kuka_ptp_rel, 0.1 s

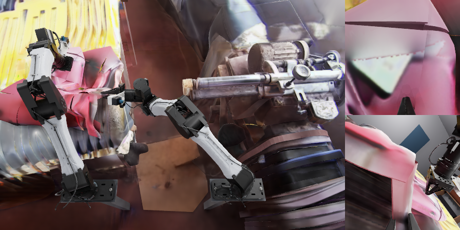R joints 45 161 113 51 -44 -44, 397 268 83, 2 100 4, 70 -4 71, 15. L joints 18 141 129 -52 1 27, 557 471 81, 42 13 -90, -12 -97 -19, 0. Camera -123 -27 887, 46 -1 -89, -1 -100 1

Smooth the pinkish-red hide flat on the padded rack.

R: PTP_REL {A1 0.10, A2 0.14, A3 0.27, A4 -0.31, A5 0.15, A6 0.01}
R: GRIP(35.6)
L: PTP_REL {A1 -0.04, A2 -0.21, A3 -0.14, A4 -0.05, A5 -0.10, A6 0.05}
